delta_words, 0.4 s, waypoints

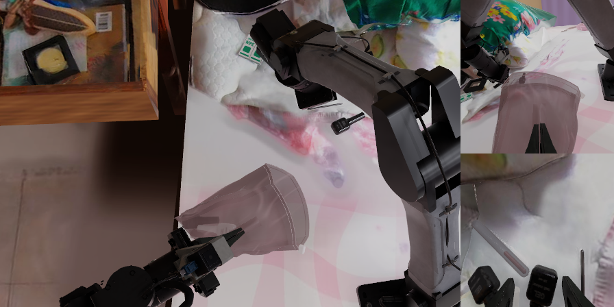R 183 794 385, 45 85 27, 21 19 -96, 50. L 9 665 74, 84 16 52, 50 14 -85, 3. Camera 815, 0 96 29, 100 0 0

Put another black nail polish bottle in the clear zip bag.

R right 3 down 7 near 4 tipnear 1 tipright 1 open 1 L right 0 close 3
